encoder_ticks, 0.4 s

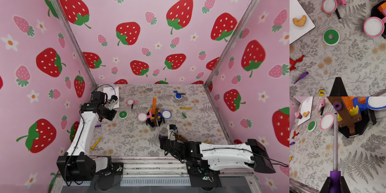R joints 79 64 36 -20 34 72, 151 -40 134, 66 44 -61, 9 -85 -51, 15. L joints 2 73 71 -64 13 25, 286 276 204, 40 -22 -89, -45 -89 2, 0. Camera -118 62 886, 63 0 -78, -1 -100 -1
2951,2771,2453,1826,2437,2865,15,2067,2880,2859,1315,2199,2332,0

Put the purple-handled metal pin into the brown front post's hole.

2937,2770,2446,1835,2431,2844,0,2067,2881,2859,1315,2199,2332,0
